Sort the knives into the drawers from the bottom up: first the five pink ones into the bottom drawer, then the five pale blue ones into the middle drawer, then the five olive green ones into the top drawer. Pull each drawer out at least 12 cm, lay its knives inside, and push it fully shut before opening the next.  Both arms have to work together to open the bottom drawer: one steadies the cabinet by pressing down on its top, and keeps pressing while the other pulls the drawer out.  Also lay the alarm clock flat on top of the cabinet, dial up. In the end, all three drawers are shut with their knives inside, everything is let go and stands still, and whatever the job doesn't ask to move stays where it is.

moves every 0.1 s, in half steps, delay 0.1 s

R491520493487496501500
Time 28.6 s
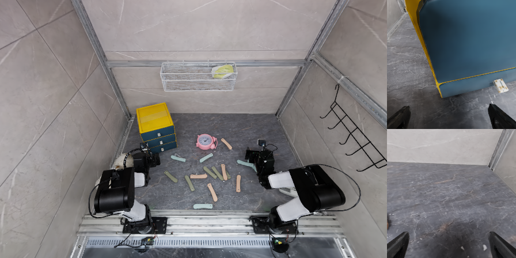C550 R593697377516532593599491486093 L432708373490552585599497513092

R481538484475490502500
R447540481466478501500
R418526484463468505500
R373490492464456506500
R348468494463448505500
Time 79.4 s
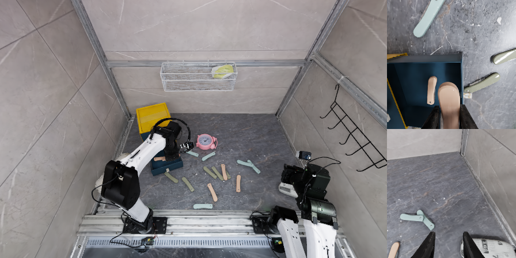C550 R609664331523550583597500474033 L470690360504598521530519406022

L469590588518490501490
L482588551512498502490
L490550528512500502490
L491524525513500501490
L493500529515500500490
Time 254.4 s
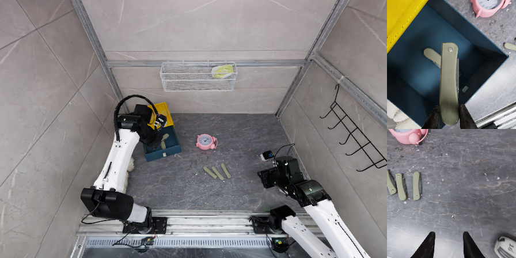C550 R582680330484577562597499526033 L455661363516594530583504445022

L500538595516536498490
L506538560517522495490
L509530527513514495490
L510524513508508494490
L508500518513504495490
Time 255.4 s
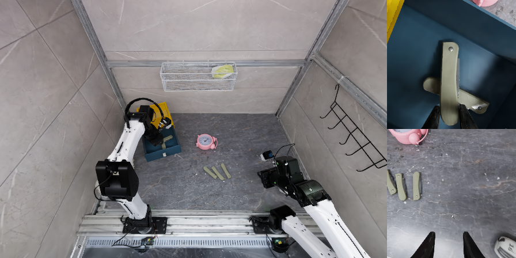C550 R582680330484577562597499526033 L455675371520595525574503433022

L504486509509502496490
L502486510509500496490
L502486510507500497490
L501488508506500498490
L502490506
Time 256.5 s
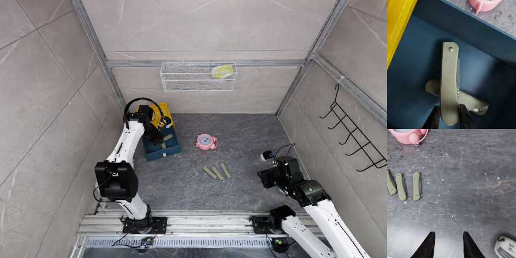C550 R582680330484577562597499526033 L455673372522594528573503432022

hold
hold
hold
hold
L500500500500500500514
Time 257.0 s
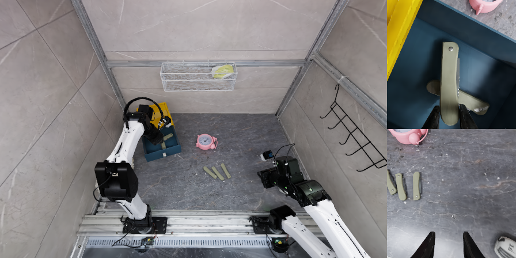C550 R582680330484577562597499526033 L455673372522593529573504432022

L500500500500500500513
L498478486494498500509
L497458473487496499500
L491438478487472499500
L482438483484446498500
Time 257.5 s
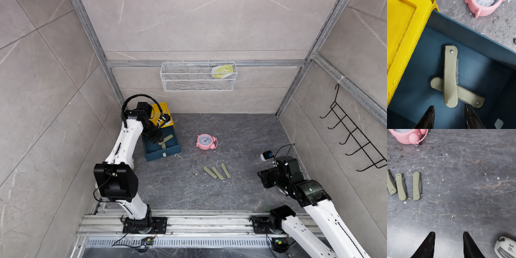C550 R582680330484577562597499526033 L455666372522593531574505433033

L503448481482422499500
L528452480482408499500
L572466481482408499500
L597476484487408499500
L613512490486406497500
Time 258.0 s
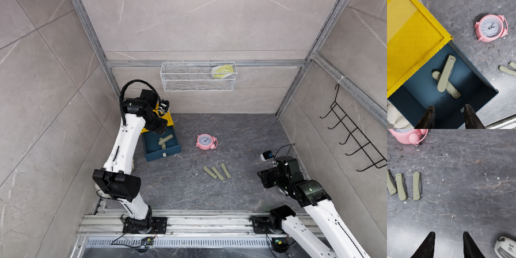C550 R582680330484577562597499526033 L467646370512591540595501470033

L618542492486404497500
L627582488483404496500
L638606488484406493500
L632632478482412494500
L624646475480414493500
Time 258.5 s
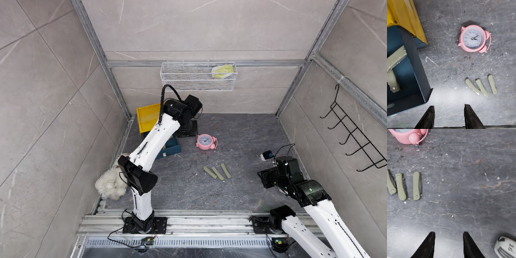C550 R582680330484577562597499526033 L496654366503594534599494509033

L597662477478416494506
L580672480476416495506
L560678477474422495505
L550678475474428495500
L532658474477442501500
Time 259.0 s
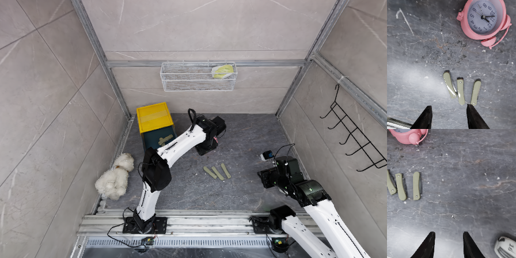C550 R582680330484577562597499526033 L515685359496598517583494555040

L519636473480456504500
L505608474483468507500
L496592474485476511500
L491570478488484514500
L488556481491490515500
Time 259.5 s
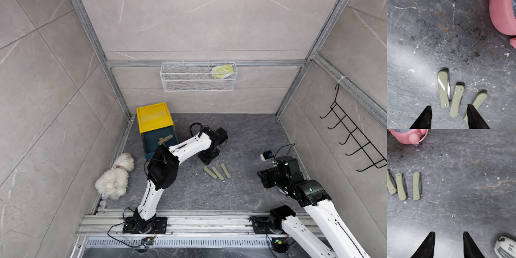C550 R582680330484577562597499526033 L519699357497600509571496570040

L483546481491496515500
L482544482491498515500
L479544481492498516500
L479542481492498516500
L481538484492498516500
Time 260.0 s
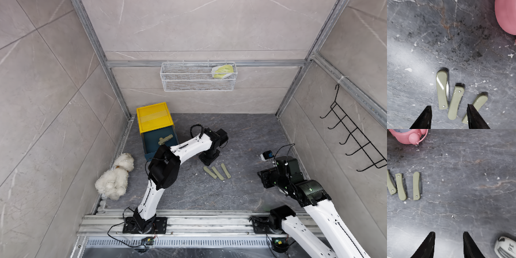C550 R582680330484577562597499526033 L519703355496600507569498572040

L485524489495498513500
L487510495499500507500
L490498498
L494494500
L499490503
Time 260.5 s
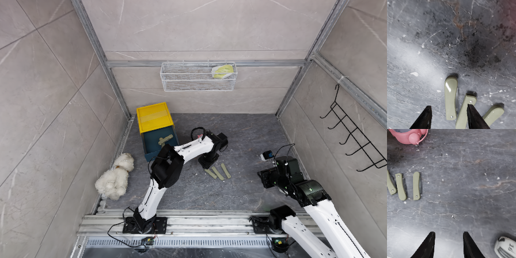C550 R582680330484577562597499526033 L517707354491600504569504572040

L501490502
L501490502
L501490502
L503490501
L503490501
L503492501
L503492501
L501492502
L501496502
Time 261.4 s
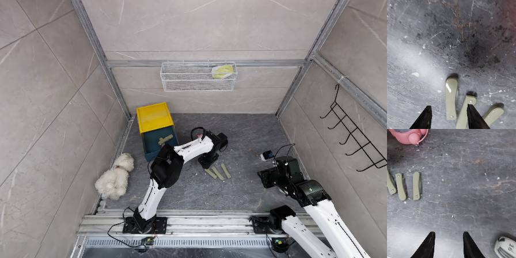C550 R582680330484577562597499526033 L517706354491599505569503572040

hold
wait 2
L512512508503500497500
L523522514506500493500
L520546511504500494500
L512570504502502499500
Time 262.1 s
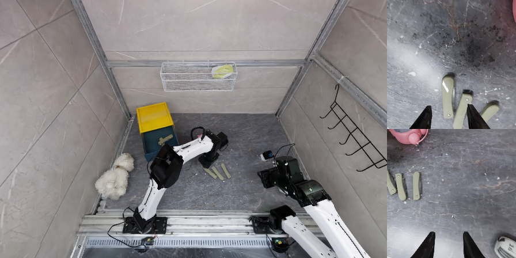C550 R582680330484577562597499526033 L518706355493600507569500572040

L502578495
L500574496497502503500
L501562497497500503500
L502552499495500504500
L501546497496500506500
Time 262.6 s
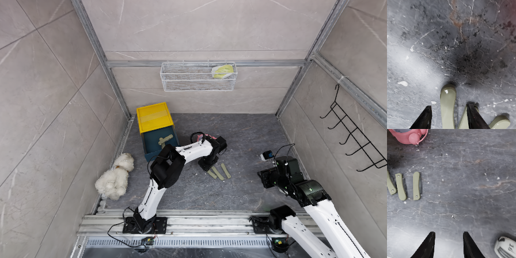C550 R582680330484577562597499526033 L518714354494600507569499572040

L498542496496500506500
L498538494496500506500
L498536494496500506500
L498534494496500506500
L498534494496500506500
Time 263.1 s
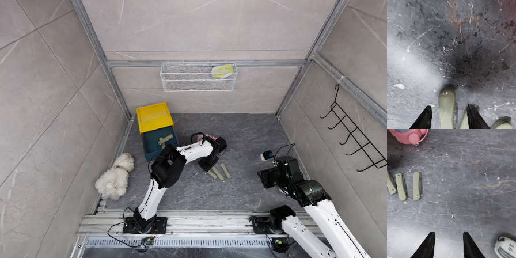C550 R582680330484577562597499526033 L518715354493600507569500572040

L498530494495500504500
L497520497
L500506500
hold
hold
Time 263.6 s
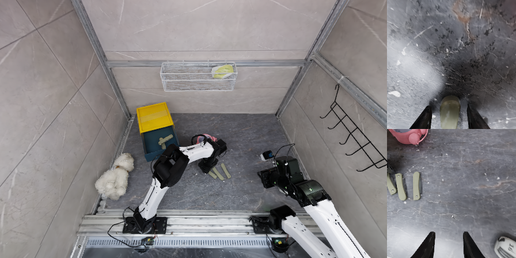C550 R582680330484577562597499526033 L518719354491599505569503572040

hold
L501498502500500500470
L501500502500500500470
L501500502500500500484
L501498502500500500489
L501500502500500500489
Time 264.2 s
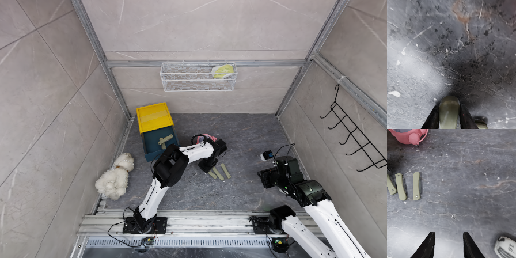C550 R582680330484577562597499526033 L518719354491599505569503572022

L501500502500500500489
hold
L501498502
L487470490496500506490
L476442478489500511490
L473400483494504511490
L476370490499506509490
L472344505510508502490
L464324517517510499490
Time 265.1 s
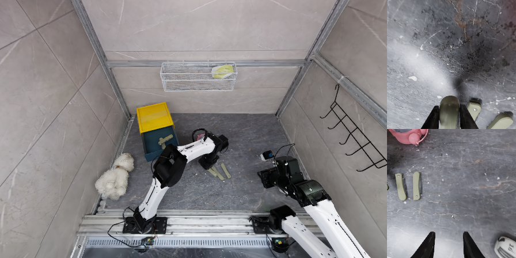C550 R582680330484577562597499526033 L517706354488599503570506571022

L452312524522510495490
L444310532526510494490
L429320534527508491490
L421330533527508491490
L411348526526508489490
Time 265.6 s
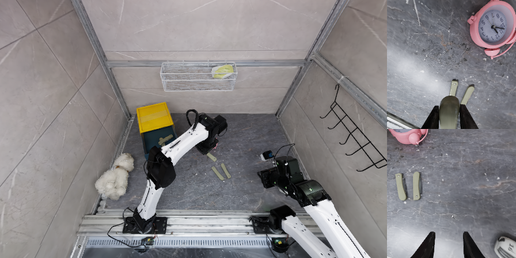C550 R582680330484577562597499526033 L512674363496598519573490568022

L405358522527508487490
L381376521523506488490
L365384525523504488490
L340400536522496491490
L326414540522490495490
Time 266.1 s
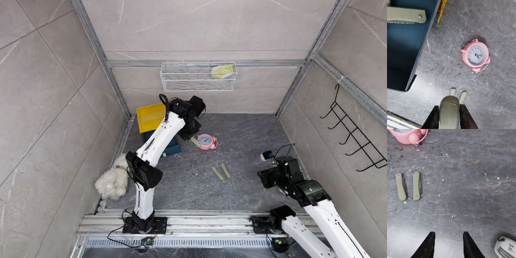C550 R582680330484577562597499526033 L487653371500595531570477568022

L327460541519478505490
L338502543519470514490
L393554540513476516490
L439582547512482514490
L475582534513494510490
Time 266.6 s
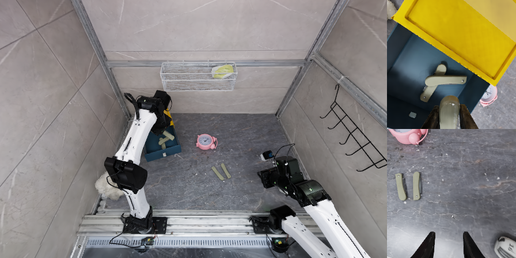C550 R582680330484577562597499526033 L457661377486595529557484581022

L488570518513498505490
L492536508514500503490
L493506503515500500490
L494482507517500499490
L493482505513500501490
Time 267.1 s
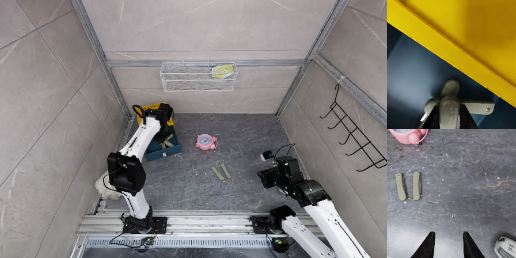C550 R582680330484577562597499526033 L456675376484595526557488581022

L495482504512500502490
L494484502512500502490
L494484502511500500490
L494484500511500500490
L496484502509500501490
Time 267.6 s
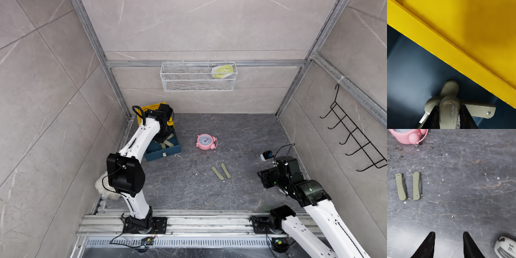C550 R582680330484577562597499526033 L456674377484594528557485581022

L496486502507500501490
L496490502
L498496501
hold
hold
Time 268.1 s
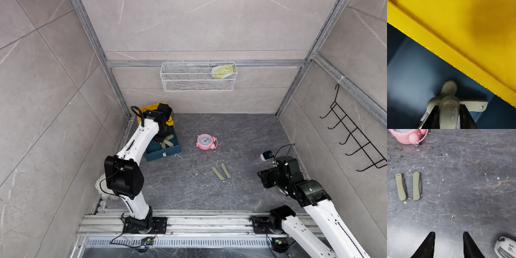C550 R582680330484577562597499526033 L455673377483593531557483580022

hold
L500500500500500500514
L500500500500500500512
L496476486494500500509
L494454474488500503500
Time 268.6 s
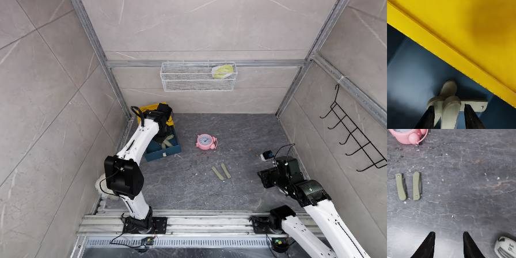C550 R582680330484577562597499526033 L455673377483594531557484580034

L490428472491494504500
L489420474495488504500
L517432458496490506500
L544440445499492507500
L589454437500498506500
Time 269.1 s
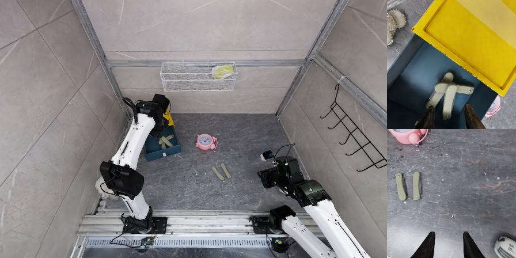C550 R582680330484577562597499526033 L457654373481591536556480581034

L613458438506502504500
L637492443506506504500
L650526449504508505500
L658578452497512508500
L660614458492514512500
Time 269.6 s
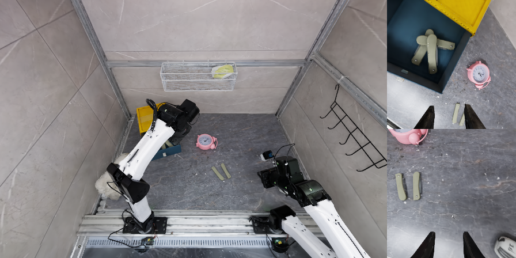C550 R582680330484577562597499526033 L484649361485589544566476571034

L650638466489512515500
L645640475491510515500
L629642481493508514505
L616644482493506514505
L598648485491506515505
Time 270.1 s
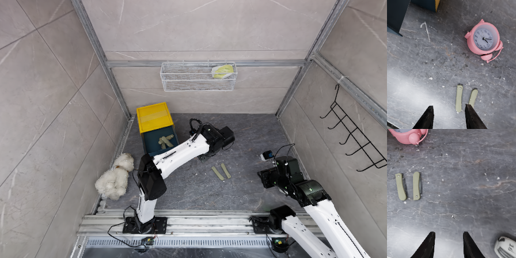C550 R582680330484577562597499526033 L513674353483590540578488562037

L590650487490504517500
L573632489490504517500
L563612489493502514500
L549580493495502509500
L536558494496500506500
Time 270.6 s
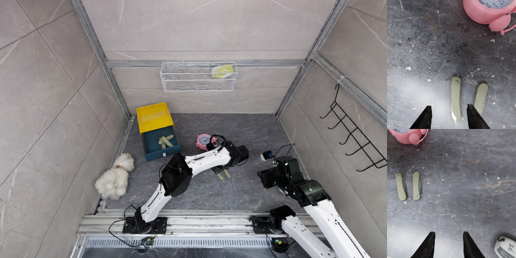C550 R582680330484577562597499526033 L530701350476590535582500557040

L522538495498498505500
L510528494498498505500
L503522492498496505500
L501520491498498505500
L501520491496498506500
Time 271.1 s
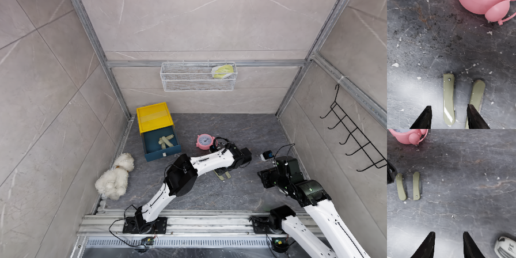C550 R582680330484577562597499526033 L532703350477590536582499557040

L501520491497498508500
L499518492497498508500
L495514493496498506500
L491506495
L495498498
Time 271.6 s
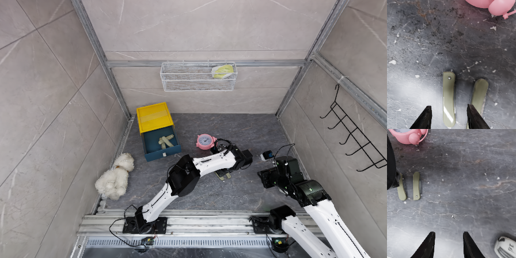C550 R582680330484577562597499526033 L533706349474590534582502557040

hold
hold
hold
hold
hold
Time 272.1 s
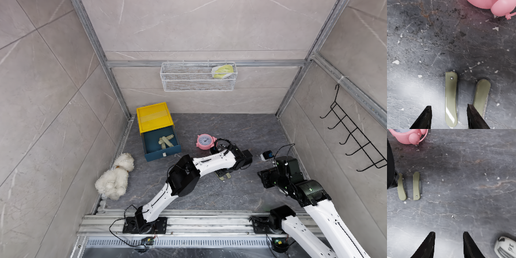C550 R582680330484577562597499526033 L532706349473590534582503557040

L511512506502500495500
L522524512504500490500
L518548512503500492500
L505570511
L492578506499500503500
L488570507498500505500
L491548510
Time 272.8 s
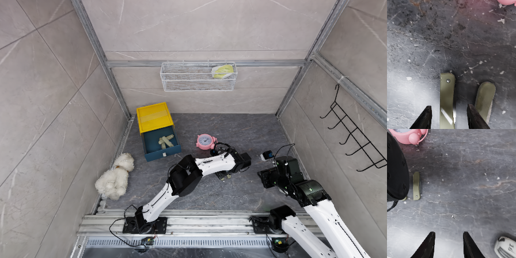C550 R582680330484577562597499526033 L533715350474590534582502557040

L489532511499500503500
L490522506
L492516506
L493514503
L493514503
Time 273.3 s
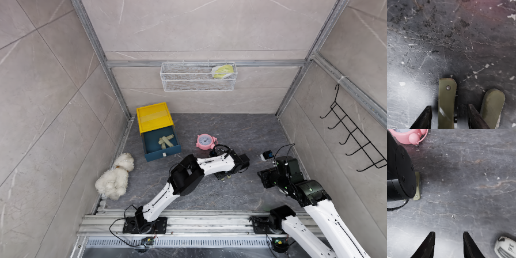C550 R582680330484577562597499526033 L533717351474590534581501558040

L493514503
L493514503
L493514503
L494508502
L496504502
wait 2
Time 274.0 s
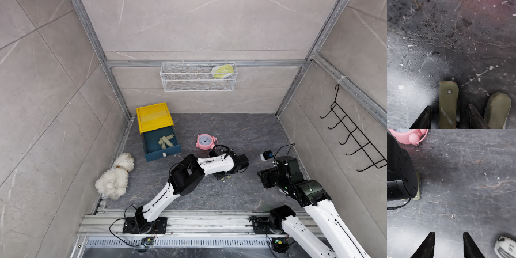C550 R582680330484577562597499526033 L532719351473590534582503558040

L498502501500500500470
L498502501500500500470
L495500498498500501484
L494500496498500501489
L494500496498500501489
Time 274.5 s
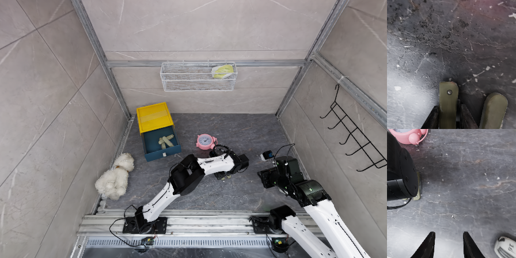C550 R582680330484577562597499526033 L533719351474590535582501557023

L494500496498500501489
L494500496
L494500496
L480468489495500509490
L466438481489500515490
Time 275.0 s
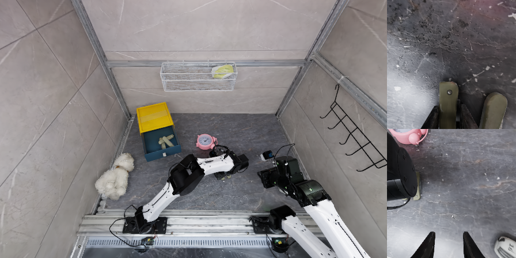C550 R582680330484577562597499526033 L532719351474590535582502557023

L484402487494504502490
L522370500502508484490
L499344492506514472490
L463322479504516468490
L415316468503516471490
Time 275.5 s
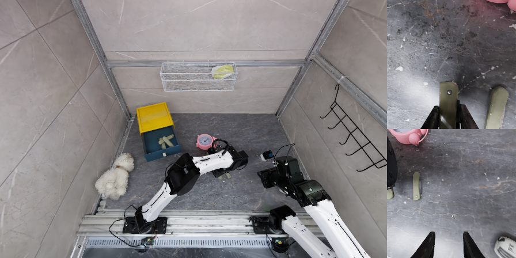C550 R582680330484577562597499526033 L526707348472591531584507554023

L398324469504516472490
L393342471504514479490
L393354471505514485490
L399356477507516491490
L401356480508518494490
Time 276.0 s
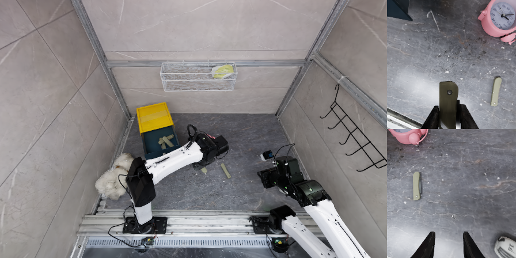C550 R582680330484577562597499526033 L501673343486593534587496549023

L408360497511522495490
L419358514513526495490
L405376552514520496490
L387396583513512501490
L361436609511498511490
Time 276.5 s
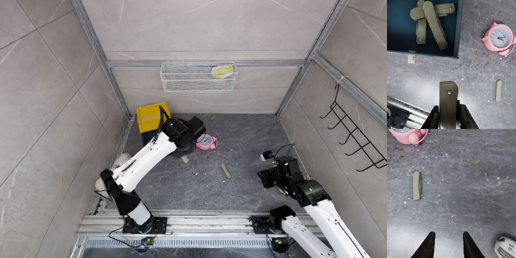C550 R582680330484577562597499526033 L479652349486592537589496545023

L351464622512492519490
L368512620504492526490
L385542619505492533490
L421560608509496527490
L448568599515496520490
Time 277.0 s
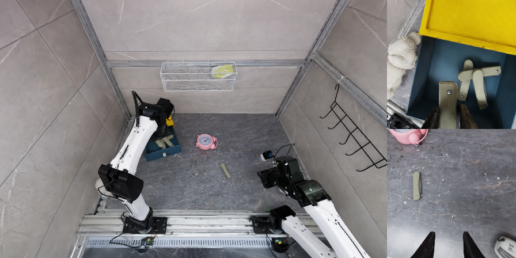C550 R582680330484577562597499526033 L449660368466590526582514555023

L474566567516500513490
L490562543516502507490
L500540526515502505490
L501514523516502502490
L503480529524500501490
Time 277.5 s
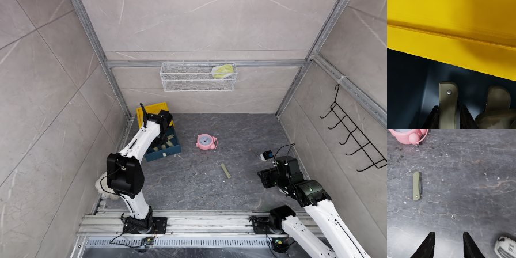C550 R582680330484577562597499526033 L444680369460590518581525554023

L504470531523500499490
L506468526521500498490
L505468524519500499490
L505468524519500499490
L505468524519500499490
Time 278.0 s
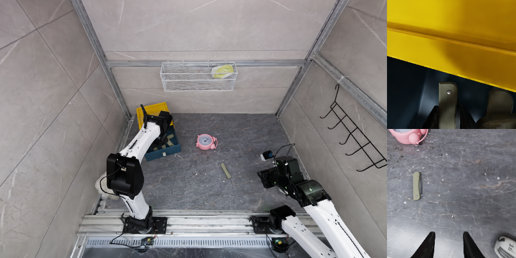C550 R582680330484577562597499526033 L444680370460589521581523554023

L505470522517500499490
L505472517515500500490
L503476512511500500490
L502482510508500499490
L500488506
